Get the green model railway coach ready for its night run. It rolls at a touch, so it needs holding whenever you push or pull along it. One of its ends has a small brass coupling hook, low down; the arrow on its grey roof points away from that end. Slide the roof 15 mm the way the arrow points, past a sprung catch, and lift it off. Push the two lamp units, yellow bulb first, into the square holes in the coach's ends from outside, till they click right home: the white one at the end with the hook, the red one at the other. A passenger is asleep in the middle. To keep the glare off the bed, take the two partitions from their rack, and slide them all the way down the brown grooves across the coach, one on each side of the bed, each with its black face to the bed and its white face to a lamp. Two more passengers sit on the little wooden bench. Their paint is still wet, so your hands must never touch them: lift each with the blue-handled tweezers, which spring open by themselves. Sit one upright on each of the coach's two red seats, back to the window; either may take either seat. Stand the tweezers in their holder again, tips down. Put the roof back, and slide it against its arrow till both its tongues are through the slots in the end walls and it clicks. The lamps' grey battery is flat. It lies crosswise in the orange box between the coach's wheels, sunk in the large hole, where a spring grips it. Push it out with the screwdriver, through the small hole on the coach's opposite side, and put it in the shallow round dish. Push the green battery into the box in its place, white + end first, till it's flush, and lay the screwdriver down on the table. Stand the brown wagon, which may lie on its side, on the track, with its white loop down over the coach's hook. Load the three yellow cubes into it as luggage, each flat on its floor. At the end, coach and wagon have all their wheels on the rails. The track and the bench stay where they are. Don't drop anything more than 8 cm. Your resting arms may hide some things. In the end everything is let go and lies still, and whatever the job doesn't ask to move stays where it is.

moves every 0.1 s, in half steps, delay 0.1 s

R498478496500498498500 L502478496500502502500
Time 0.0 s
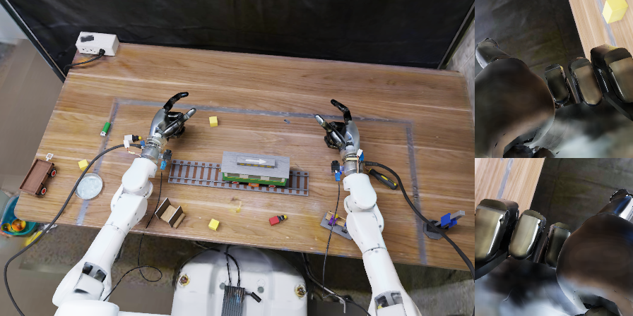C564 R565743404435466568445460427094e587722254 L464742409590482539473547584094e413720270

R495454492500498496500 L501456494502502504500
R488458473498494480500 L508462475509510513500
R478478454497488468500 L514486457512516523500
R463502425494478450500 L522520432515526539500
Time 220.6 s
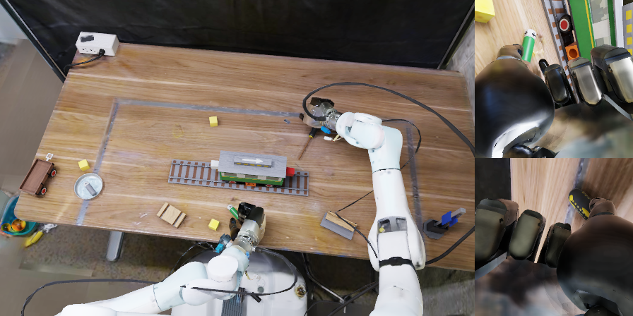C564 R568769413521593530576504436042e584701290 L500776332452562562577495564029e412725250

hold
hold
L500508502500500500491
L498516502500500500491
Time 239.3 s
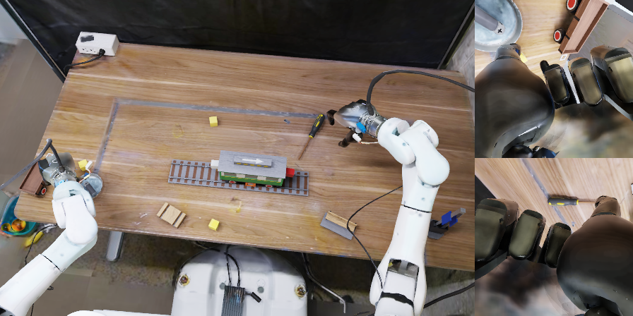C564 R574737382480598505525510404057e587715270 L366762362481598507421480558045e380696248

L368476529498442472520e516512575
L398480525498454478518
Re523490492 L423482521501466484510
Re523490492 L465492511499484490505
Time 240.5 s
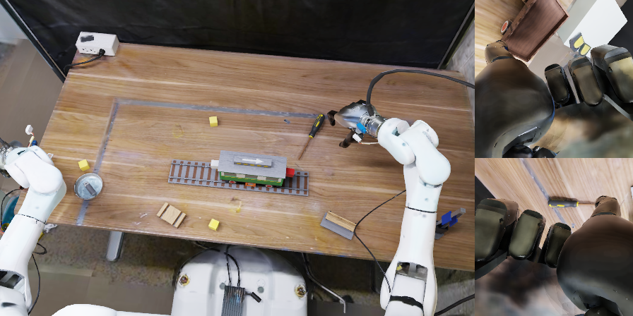C564 R574737382480598505525510404057e592713269 L344758366497600501404497526071e382697260

L497518492
L495532484500502502500
L492540479
L492538481
L493530485500502500500
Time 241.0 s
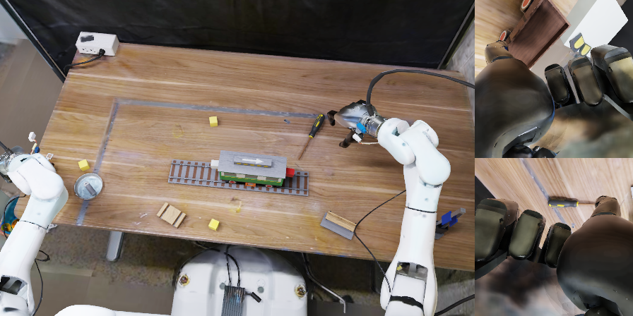C564 R574737382480598505525510404057e592713269 L343764364496600501404496528071e383699258

L495522488
L495514490
L496510494
L496512494
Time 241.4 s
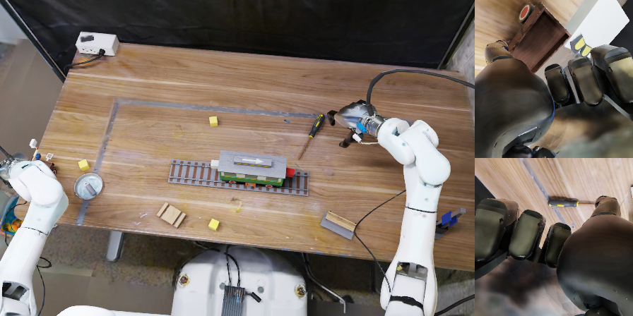C564 R574737382480598505525510404057e592713269 L342767362496600501404496529071e384701256

L495514492e511516491
L497516492e511516489
L497516492
L496508494
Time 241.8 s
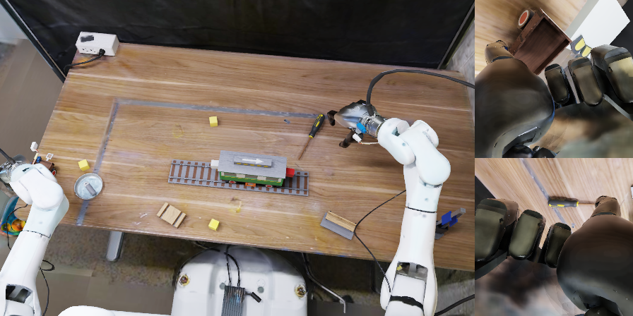C564 R574737382480598505525510404057e592713269 L342770361496600501404496529071e385703255

L498502496
L498500500502500500473
L498500500502500500473
L500500500500500500488
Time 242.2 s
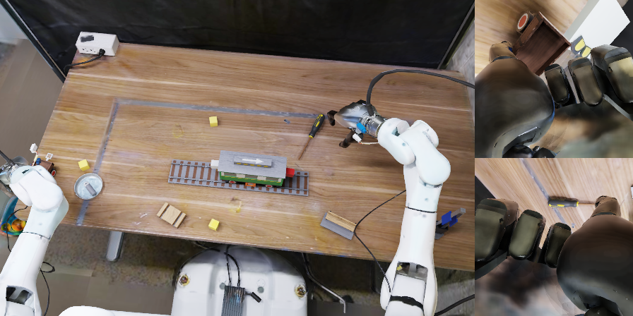C564 R574737382480598505525510404057e592713269 L341770361496600501404496529056e385703254

L500500500500500500493
L502500500500500500493
L500500500500500500493
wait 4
L502472502
L502446502
L516428505502508500490
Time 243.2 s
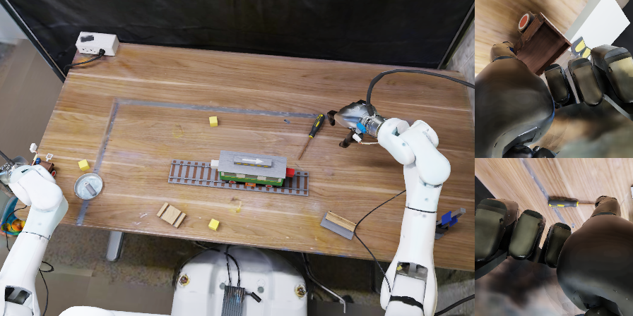C564 R574737382480598505525510404057e592713269 L342766360497600500404497529056e384701253

L531432505502514502490
L567458506500524502490
L595480508500534500490
L621494506498542500490
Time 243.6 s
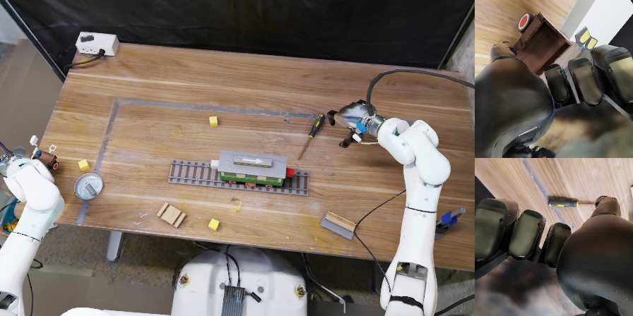C564 R574737382480598505525510404057e592713269 L354757362497600502410497543056e381697250

L627498505498544500490
L631498509500546502490
L633498509500546500490
L623500508500542500490
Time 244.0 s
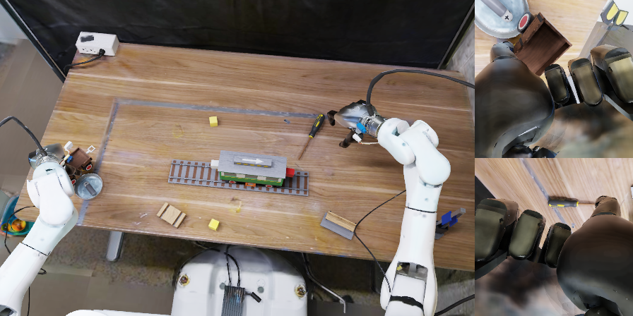C564 R574737382480598505525510404057e592713269 L380757364498600502427497569056e380696245

L613502506500540500490
L591502506500532500490
L575500504498526500490
L583498507500528502490
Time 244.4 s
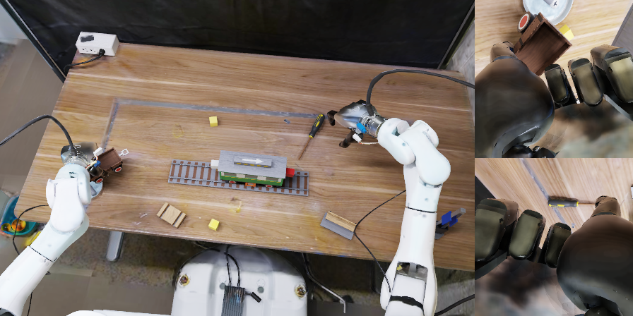C564 R574737382480598505525510404057e592713269 L399757365498600501445498584056e379695246

L601494511500534502490
L621496512500542500490
L630496515500546500490
L634496515502546500490
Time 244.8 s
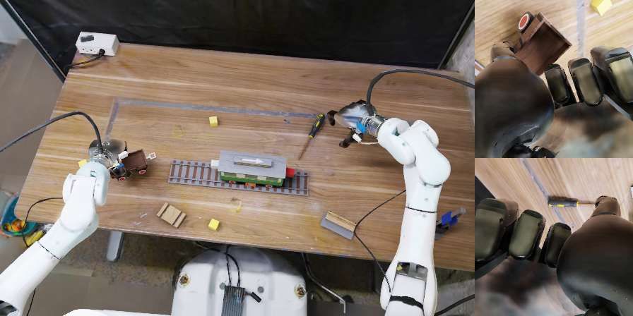C564 R574737382480598505525510404057e592713269 L421757367498600501470498595056e379695251

L634494517502546500490
L628494515500544500490e513504557
L618492518500540500490
L588504515502528500490
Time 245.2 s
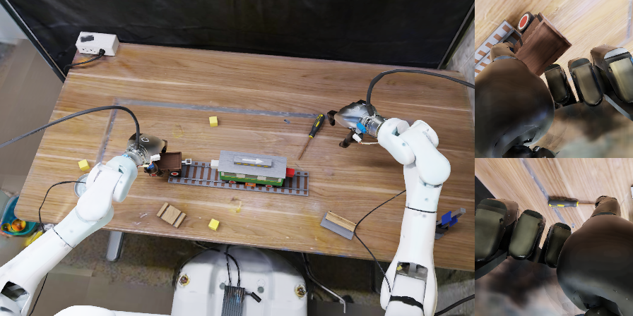C564 R574737382480598505525510404057e592713269 L446757369499600501500499600056e382696259

L563516511502518500490
L539532505500508500490
L528540502
L532528499
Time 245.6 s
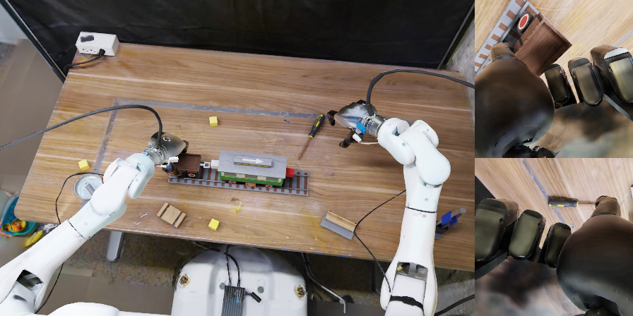C564 R574737382480598505525510404057e592713269 L456762370499600502508498600056e386700264

L542514496
L530500499
L514496501
L500496502
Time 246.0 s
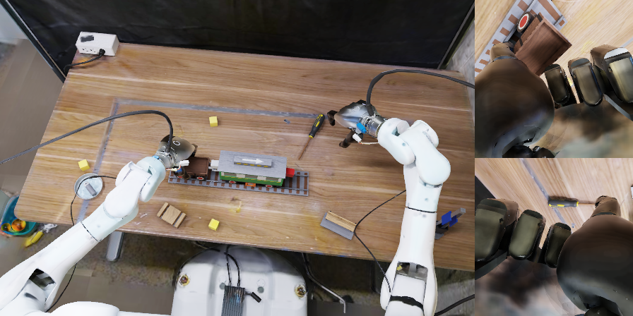C564 R574737382480598505525510404057e592713269 L461765369499600502508498600056e388703265

L498496502
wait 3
L504500502502502500490
L510500503502506500490
L508508501
L502514500
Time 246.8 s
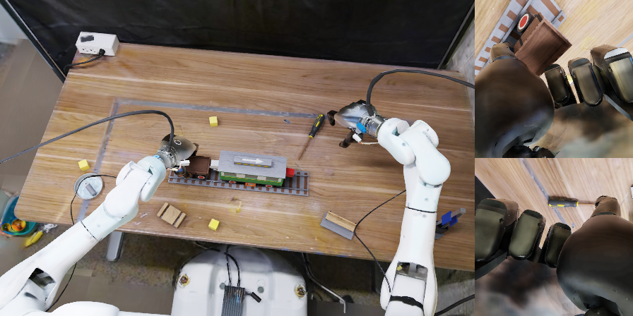C564 R574737382480598505525510404057e592713269 L462764370499600503510497599056e389703265

L500514498
L502516498
L502518498
L502516496
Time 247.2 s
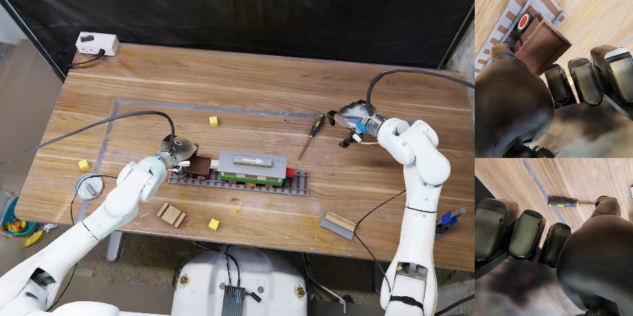C564 R574737382480598505525510404057e592713269 L462766370499600503510497599056e389704266

L502510496
L502506496
L502506496
L502506496
L502504498
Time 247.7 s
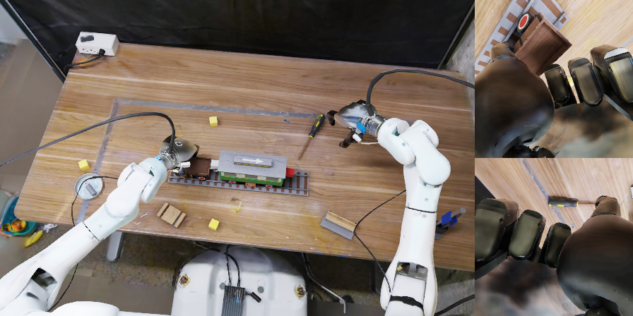C564 R574737382480598505525510404057e592713269 L462767370499600503510497599056e389704265

hold
hold
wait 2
L500502498500498502490
L500504498
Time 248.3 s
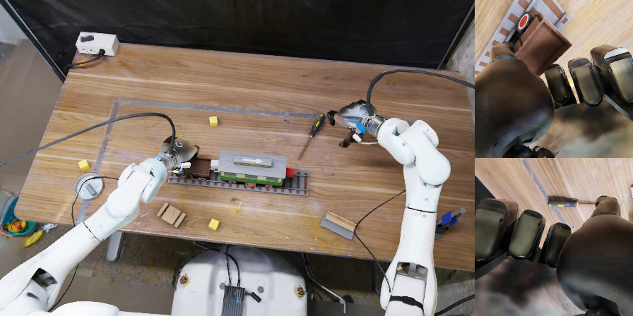C564 R574737382480598505525510404057e592713269 L462768370499600503510497599056e389704265

L502502496
hold
hold
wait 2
L498500500500498500522
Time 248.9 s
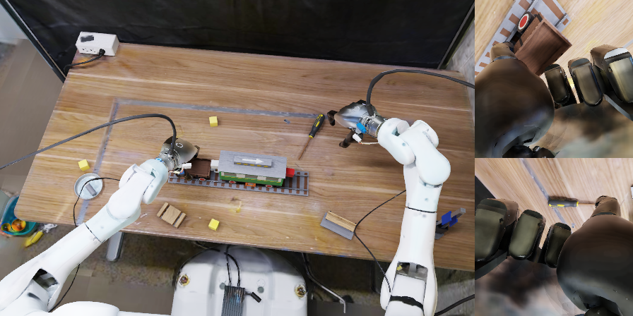C564 R574737382480598505525510404057e592713269 L462768369499600503510497599056e390705265

L498500500500498500522
L500500500500498500514
hold
hold
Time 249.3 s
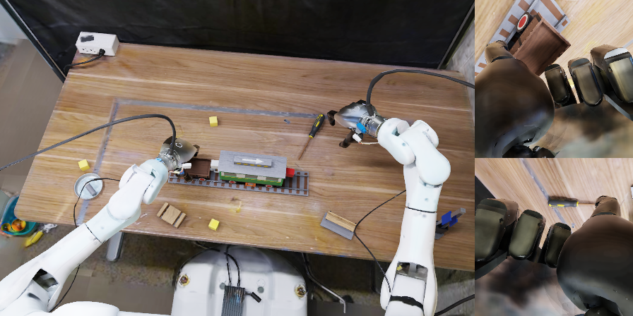C564 R574737382480598505525510404057e592713269 L462768369499600503508497600071e389705265

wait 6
L500474500
L500448500
L498440504
L499446506
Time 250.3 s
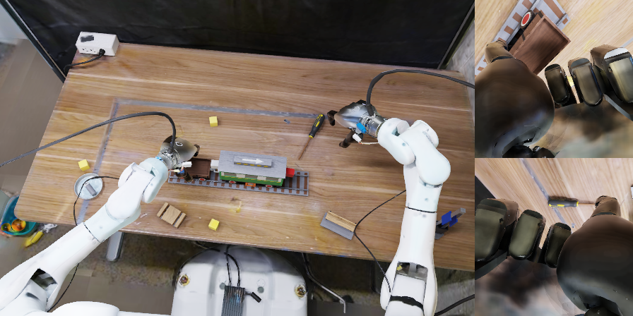C564 R574737382480598505525510404058e592713269 L462762368499600502508498600071e388703265

L504468482502506498500
L508484457502510496500
L515496416500516496500
L524502384497520494500
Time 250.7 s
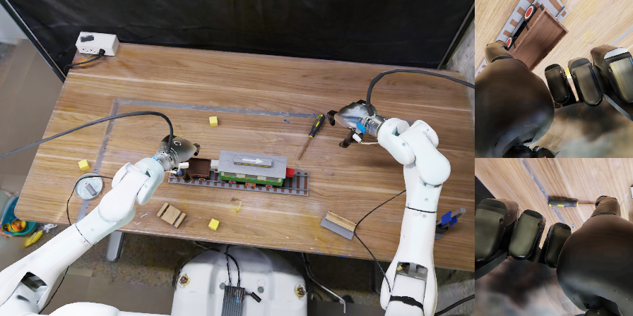C564 R574737382480598505525510404058e592713269 L464757361501600503514497599071e384699261

L543502372497524494492
L555504371497524494492
L574504381497524492483
L581504393495524492487
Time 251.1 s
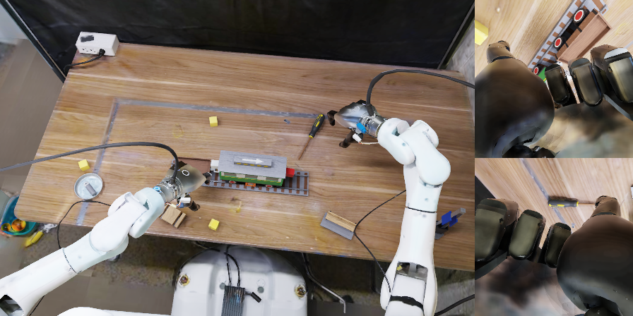C564 R574737382480598505525510404058e592713269 L475757337506600502530496595058e379694252

L569508420496518494495
L555512443498514496500
L531530469500508498493
L515542487500504498493
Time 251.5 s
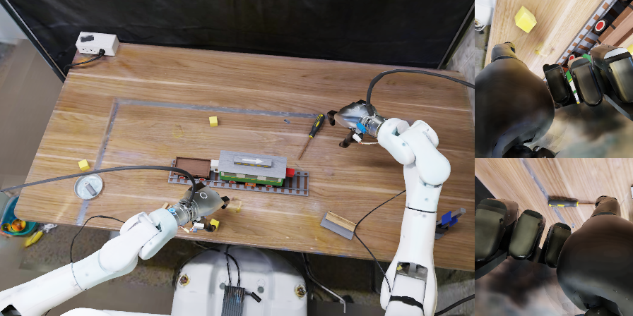C564 R574737382480598505525510404058e592713269 L486760325509600500539496592048e380696249

L502534496
L498514498
hold
hold
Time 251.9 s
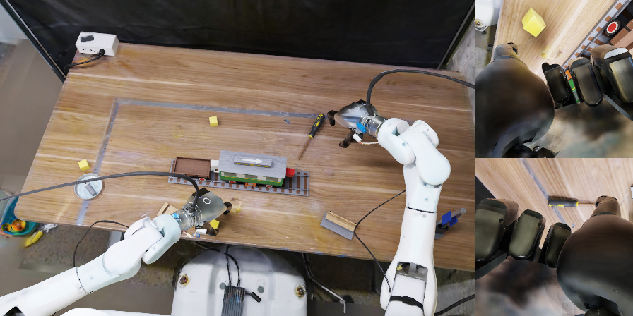C564 R574737382480598505525510404058e592713269 L486764324509600499539497592045e381698248

L492516505
L487534507500498500500
L480544506
L484540501
L488530503
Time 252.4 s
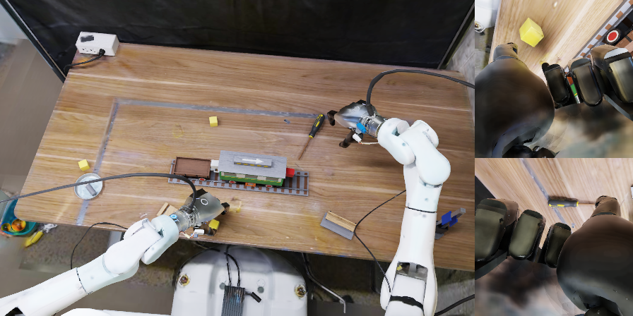C564 R574737382480598505525510404058e592713269 L484770326510600500539497592045e381698248

L490526503500498500500
L494516503
L496514498
L494512501
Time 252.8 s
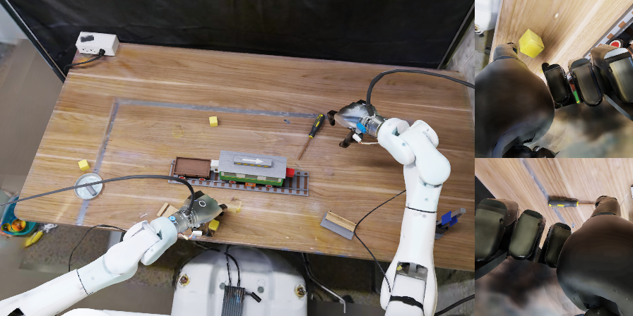C564 R574737382480598505525510404058e592713269 L482773326510600500538496592045e381699247

L494516501
L494516503
L494516503
L496510502
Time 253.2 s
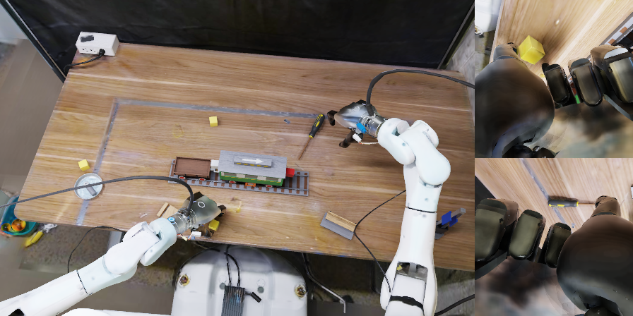C564 R574737382480598505525510404058e592713269 L481776326510600500538497592045e382699247

L498504502
L500500502500498500469
L500500502500498500469
L500500502500500500489
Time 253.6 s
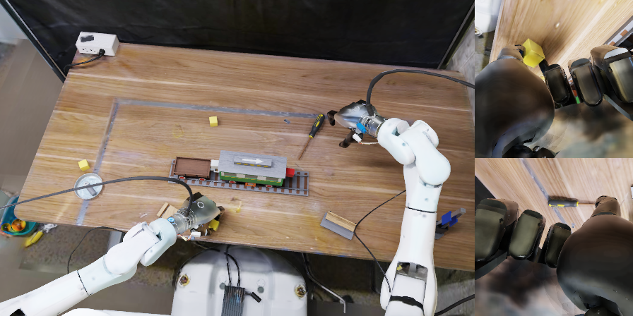C564 R574737382480598505525510404058e592713269 L481777326510600500537497593021e382699246

L500500500500500500495
L498500500500500500495
L498500502500500502495
L500500502500500500505
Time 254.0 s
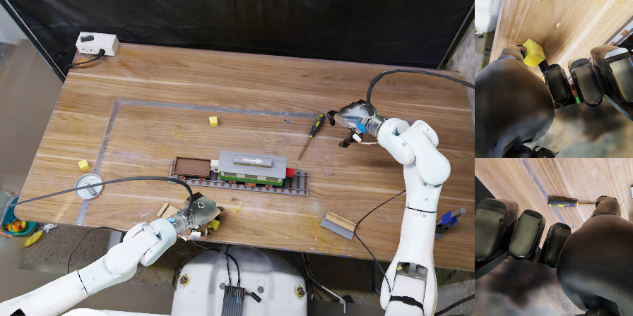C564 R574737382480598505525510404058e592713269 L481777326509600500538497593021e382699246

L500500500
hold
hold
hold
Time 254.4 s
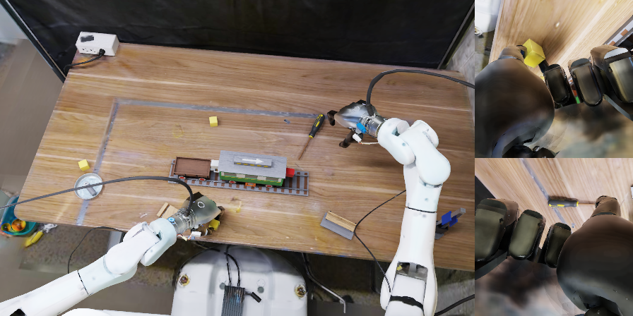C564 R574737382480598505525510404058e592713269 L481777326510600500537497593021e381698247

hold
L500474500
L500448500
L501414506
L499396508
L492406527504496500500
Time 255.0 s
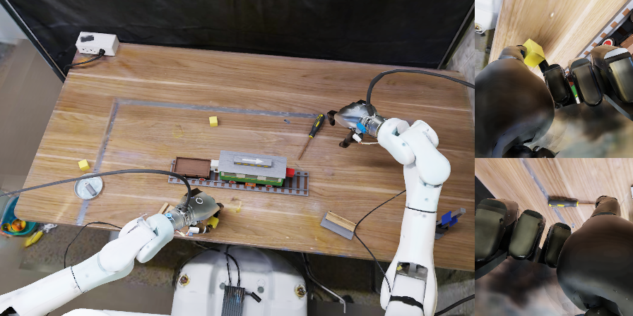C564 R574737382480598505525510404058e592713269 L481763326510599498537498593021e379694249

L484426544504494502500
L470456569502488500500
L460470596504484500500e511520515
L449488613504480500500e520532520
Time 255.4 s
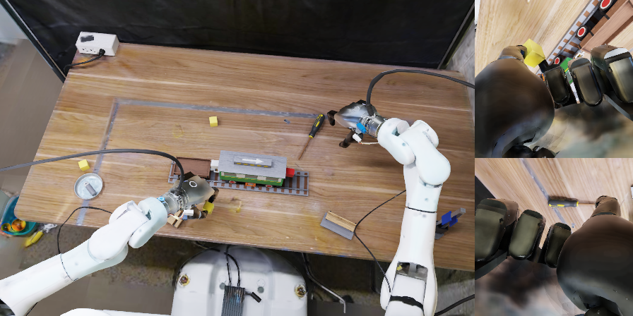C564 R574737382480598505525510404058e592713269 L475754337510600499530498595021e378692253

L448492617504478498500
L466494613502480500500
L487496605502482500500
L514492591502486498500
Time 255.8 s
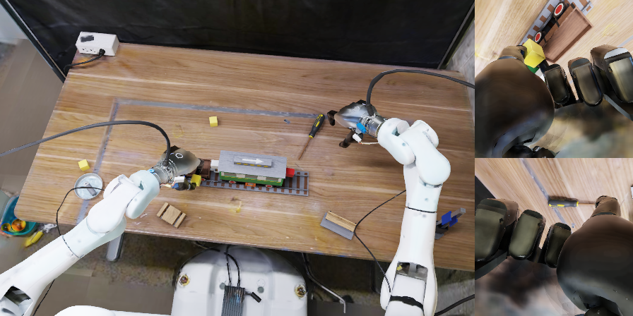C564 R574737382480598505525510404058e592713269 L468754358510600502517497599021e383698259

L525494578502488498500
L522504548502492498500
L514516525
L505514508
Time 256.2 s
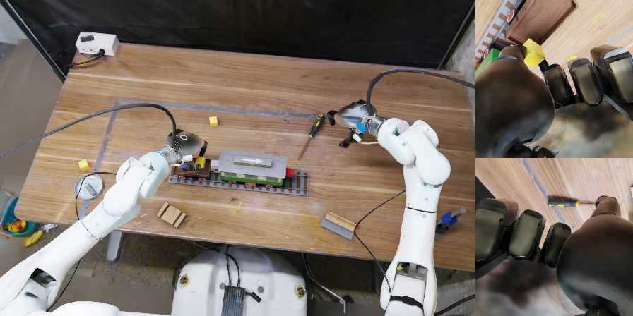C564 R574737382480598505525510404058e592713269 L471755368511599503511496599021e389704266

L504504504
L502498504
L502498502
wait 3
L502504502504498496500
L502508502505494490500
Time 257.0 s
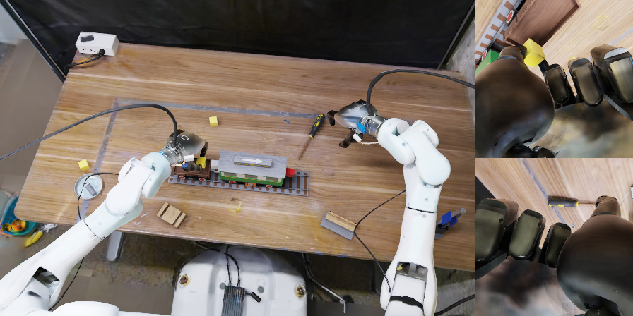C564 R574737382480598505525510404058e592713269 L472755369512599504510494599021e390705266

L500524496501494492500
L498530496
L498528498
L498518496
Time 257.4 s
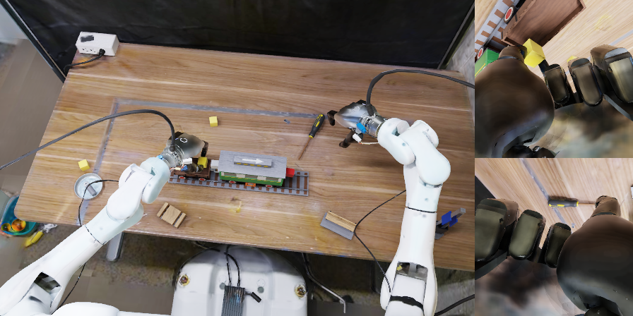C564 R574737382480598505525510404058e592713269 L472759370515599506507493599021e391706264

L500516496
L500516496
L500520496
L500520496
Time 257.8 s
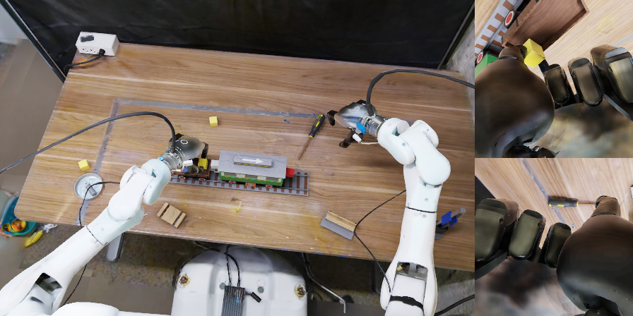C564 R574737382480598505525510404058e592713269 L472761370515599506507493599021e391707263

L500518496
L500512496
L500508498
L500504498
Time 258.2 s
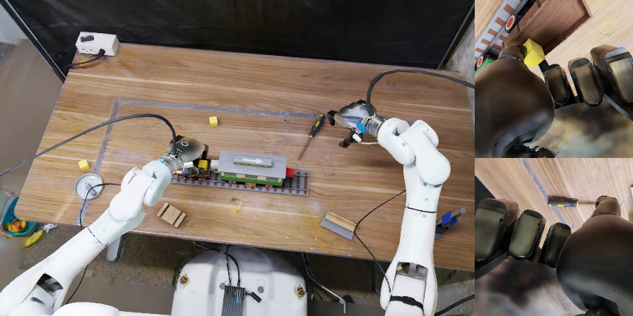C564 R574737382480598505525510404058e592713269 L472763369515599506507493599021e391708263

L500504498
hold
hold
L500502498500500500518
L500502498500500500518
